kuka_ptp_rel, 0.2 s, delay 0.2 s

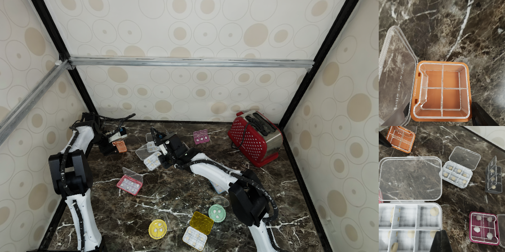R joints 44 124 101 -22 1 2, 412 112 135, 51 50 -70, 69 -73 -2, 2. L joints 14 130 110 -55 17 73, 497 386 77, 31 -22 -92, -84 -51 -17, 70. Camera -89 -8 900, 67 0 -74, 2 -100 1

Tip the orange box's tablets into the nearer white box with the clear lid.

R: PTP_REL {A1 0.30, A2 0.43, A3 0.56, A4 -0.31, A5 0.43, A6 0.11}
R: GRIP(0.0)
L: PTP_REL {A1 2.73, A2 0.61, A3 -3.38, A4 5.35, A5 6.08, A6 -4.42}
L: GRIP(65.2)
